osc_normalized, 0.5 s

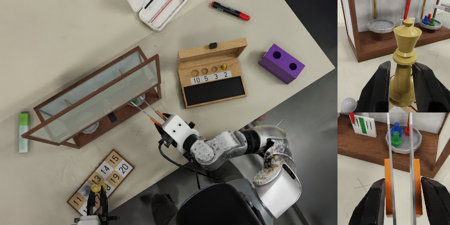R 271 -29 95, 84 24 -49, 28 -96 1, 29. L 208 206 97, 86 -48 -14, -48 -87 5, 17. Camera 151 26 952, 15 -10 -98, -54 -84 0

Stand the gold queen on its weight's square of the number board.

[0.000, 0.000, 0.000, 0.000, 0.000, 0.000, 0.33, -0.049, 0.029, -0.093, 0.008, -0.063, -0.027, 0.74]
